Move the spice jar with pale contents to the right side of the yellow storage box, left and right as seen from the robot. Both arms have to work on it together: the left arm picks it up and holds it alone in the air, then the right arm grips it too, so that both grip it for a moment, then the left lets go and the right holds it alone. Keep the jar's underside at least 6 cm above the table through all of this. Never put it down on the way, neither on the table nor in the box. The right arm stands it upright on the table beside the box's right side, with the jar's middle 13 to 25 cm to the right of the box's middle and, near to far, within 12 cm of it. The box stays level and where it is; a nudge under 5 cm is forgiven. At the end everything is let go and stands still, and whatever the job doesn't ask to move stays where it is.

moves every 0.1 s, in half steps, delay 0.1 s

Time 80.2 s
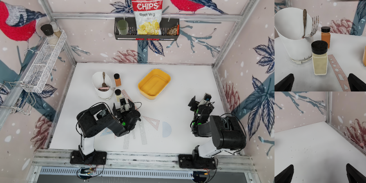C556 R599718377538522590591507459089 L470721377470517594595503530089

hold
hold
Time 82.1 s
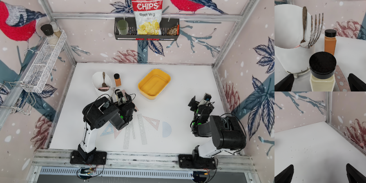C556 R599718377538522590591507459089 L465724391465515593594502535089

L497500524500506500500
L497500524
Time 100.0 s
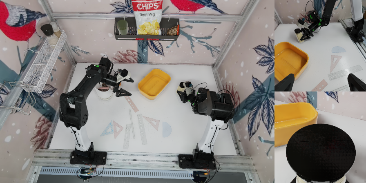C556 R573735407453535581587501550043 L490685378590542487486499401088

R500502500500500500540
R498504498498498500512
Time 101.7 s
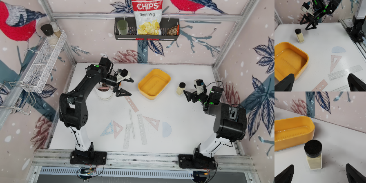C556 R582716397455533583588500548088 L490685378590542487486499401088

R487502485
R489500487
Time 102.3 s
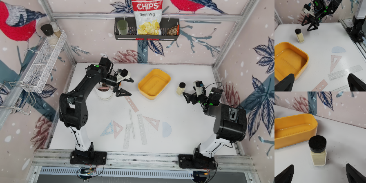C556 R581717395453535581587502549088 L490685378590542487486499401088

hold
hold
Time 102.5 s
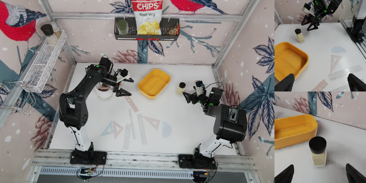C556 R581717395453535581587502549088 L490685378590542487486499401088

hold
hold
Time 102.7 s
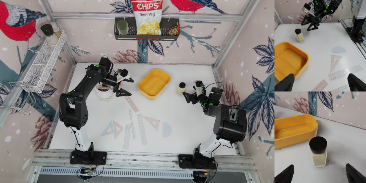C556 R581717394453535581587502549088 L490685378590542487486499401088

hold
hold
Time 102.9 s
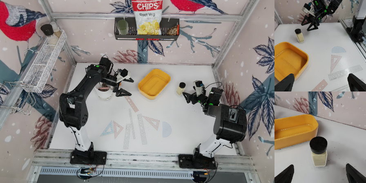C556 R581717394453535581587502550088 L490685378590542487486499401088

hold
hold
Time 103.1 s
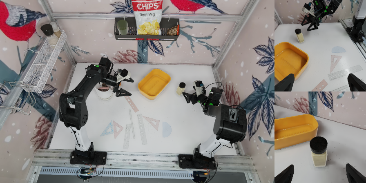C556 R581717394453535581587502550088 L490685378590542487486499401088

hold
hold
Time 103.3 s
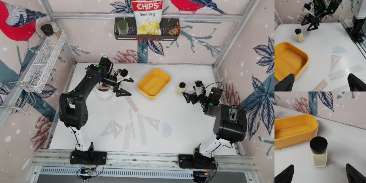C556 R580717394453535581587502550088 L490685378590542487486499401088

hold
hold
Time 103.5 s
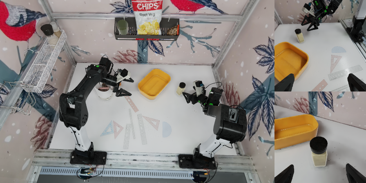C556 R580717394453535581587502550088 L490685378590542487486499401088

hold
hold
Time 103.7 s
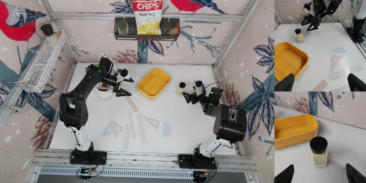C556 R580717394453535581587502550088 L490685378590542487486499401088

hold
hold
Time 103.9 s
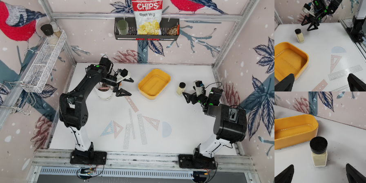C556 R580717394453535581587502550088 L490685378590542487486499401088

done
